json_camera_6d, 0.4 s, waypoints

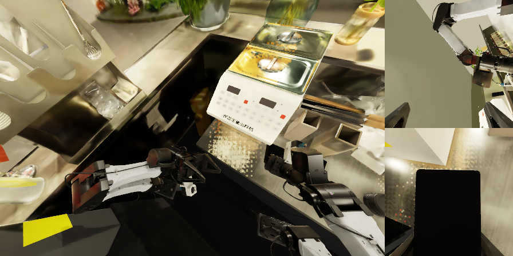R 355 150 541, 10 -7 99, 92 38 -7, 70. L 56 147 396, 76 23 -61, 62 0 78, 94. Camera 734, -16 -45 -88
{"right": {"position": [0.355, 0.150, 0.541], "rotation": [0.375, -0.922, -0.099, 0.922, 0.382, -0.067], "gripper": 0.070}, "left": {"position": [0.056, 0.147, 0.396], "rotation": [-0.177, 0.973, 0.145, 0.624, -0.003, 0.781], "gripper": 0.094}}

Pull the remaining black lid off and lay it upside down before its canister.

{"right": {"position": [0.442, 0.137, 0.604], "rotation": [0.426, -0.890, -0.162, 0.827, 0.456, -0.328], "gripper": 0.029}, "left": {"position": [0.056, 0.146, 0.395], "rotation": [-0.177, 0.973, 0.145, 0.624, -0.003, 0.781], "gripper": 0.094}}
